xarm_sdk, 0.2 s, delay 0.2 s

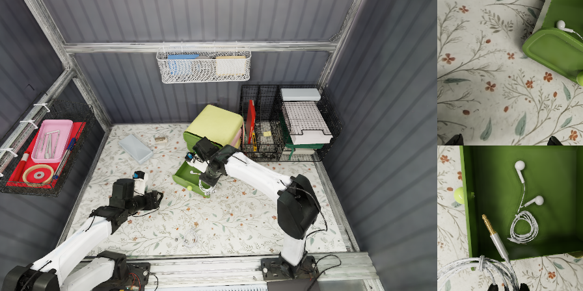R 317 -20 146, 32 20 -93, 84 -52 18, 16. L 268 211 78, 60 -34 -72, -14 -93 33, 61. Camera -115 -48 877, 63 -2 -78, -3 -100 0
right.set_servo_cartesian([316.7, -20.2, 145.6, 169.3, -19.4, 61.7])
right.set_gripper_position(155)
left.set_servo_cartesian([267.8, 210.5, 78.4, 155.4, -37.7, 7.2])
left.set_gripper_position(572)

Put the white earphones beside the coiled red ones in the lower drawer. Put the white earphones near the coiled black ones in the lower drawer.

right.set_servo_cartesian([374.1, 12.9, 139.3, 161.7, -14.9, 72.1])
right.set_gripper_position(96)
left.set_servo_cartesian([267.4, 210.6, 80.8, 154.3, -42.7, 1.2])
left.set_gripper_position(574)
